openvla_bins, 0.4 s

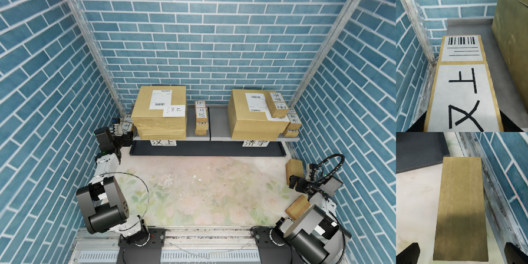R 532 252 836, 18 -8 98, 96 21 -16, 93. L -382 5 855, -2 -43 90, 100 2 3, 62. Camera 881, 2 -64 -77

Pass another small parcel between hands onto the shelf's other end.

122 135 143 121 119 128 254 129 133 131 126 129 127 73
